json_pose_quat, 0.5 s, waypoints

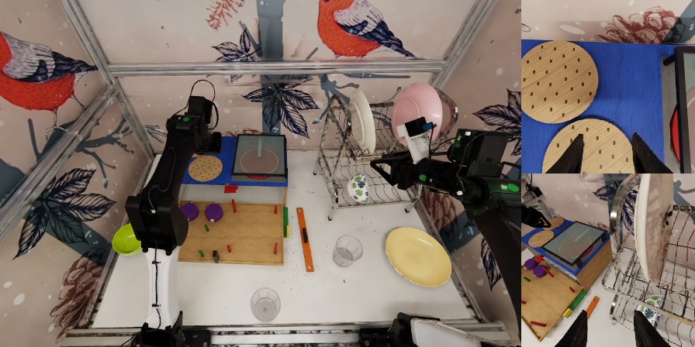R 351 -244 361, 74 51 -45, 51 -85 -12, 39. L 553 237 223, 55 0 -83, -2 -100 -1, 44. Camera -48 61 797, 64 0 -77, -1 -100 -1
{"right": {"position": [0.351, -0.244, 0.361], "rotation": [0.188, -0.828, -0.197, -0.490], "gripper": 0.039}, "left": {"position": [0.553, 0.237, 0.223], "rotation": [0.002, -0.957, 0.009, -0.289], "gripper": 0.044}}

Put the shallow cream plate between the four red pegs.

{"right": {"position": [0.380, -0.252, 0.394], "rotation": [0.177, -0.768, -0.249, -0.563]}}
